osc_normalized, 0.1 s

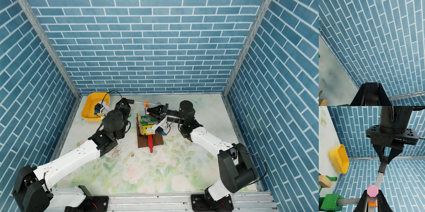R 345 -5 306, 27 96 0, 0 0 100, 14. L 378 118 347, 100 1 -5, 5 -35 93, 18. Camera -126 -45 914, 64 -1 -77, -2 -100 0

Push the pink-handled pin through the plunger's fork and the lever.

[0.003, 0.000, 0.002, 0.000, 0.000, 0.000, 1.00, 0.000, 0.000, 0.000, 0.000, 0.000, 0.000, 1.00]
